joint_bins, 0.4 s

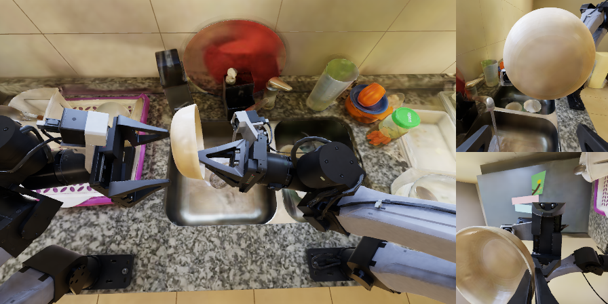R joints 45 80 23 70 -35 103, 181 21 406, 14 97 20, -8 21 -98, 4. L joints -19 50 24 22 64 0, 185 91 404, 13 -99 -4, -99 -13 7, 89. Camera 51 -11 710, 42 -2 -91, -3 -100 1

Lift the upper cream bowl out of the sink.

128 128 128 127 128 128 0 128 128 128 127 127 129 250
